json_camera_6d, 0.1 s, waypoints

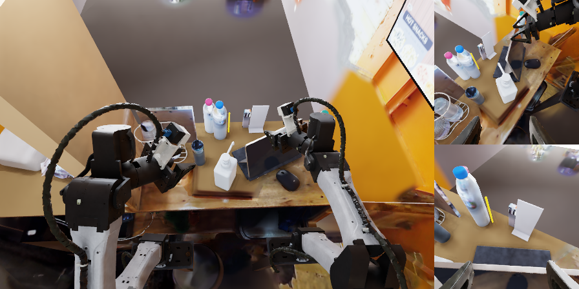R 196 -53 794, -43 -40 81, 87 -44 24, 73. L -79 35 581, 64 -18 75, 63 67 -39, 51. Camera 894, -2 -49 -87
{"right": {"position": [0.196, -0.053, 0.794], "rotation": [-0.257, -0.804, -0.536, 0.866, -0.437, 0.241], "gripper": 0.073}, "left": {"position": [-0.079, 0.035, 0.581], "rotation": [0.429, -0.724, -0.540, 0.635, 0.667, -0.389], "gripper": 0.051}}

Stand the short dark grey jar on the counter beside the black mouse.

{"right": {"position": [0.147, -0.054, 0.776], "rotation": [-0.338, -0.838, -0.428, 0.846, -0.470, 0.252], "gripper": 0.074}, "left": {"position": [-0.079, 0.034, 0.582], "rotation": [0.425, -0.729, -0.536, 0.643, 0.660, -0.388], "gripper": 0.051}}
